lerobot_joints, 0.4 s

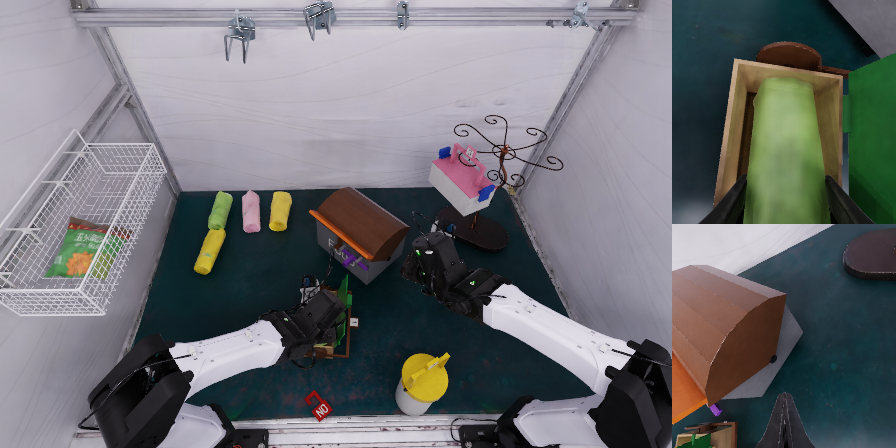R joints 36 77 56 -22 22 46, 348 -132 186, 78 10 -62, -18 -91 -37, 0. L joints -50 80 41 -20 -19 -46, 251 96 65, 56 -16 -81, -2 -98 18, 51. Camera -133 63 875, 65 -1 -76, -2 -100 0
{"right_j1.pos": 35.6, "right_j2.pos": 77.1, "right_j3.pos": 56.5, "right_j4.pos": -21.5, "right_j5.pos": 22.0, "right_j6.pos": 46.2, "right_grip.pos": 0, "left_j1.pos": -49.7, "left_j2.pos": 79.9, "left_j3.pos": 40.7, "left_j4.pos": -19.9, "left_j5.pos": -18.7, "left_j6.pos": -46.4, "left_grip.pos": 55}

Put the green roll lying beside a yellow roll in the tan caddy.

{"right_j1.pos": 41.2, "right_j2.pos": 80.8, "right_j3.pos": 63.5, "right_j4.pos": -31.5, "right_j5.pos": 12.7, "right_j6.pos": 47.9, "right_grip.pos": 0, "left_j1.pos": -49.8, "left_j2.pos": 77.1, "left_j3.pos": 43.6, "left_j4.pos": -28.4, "left_j5.pos": -17.3, "left_j6.pos": -46.8, "left_grip.pos": 60}
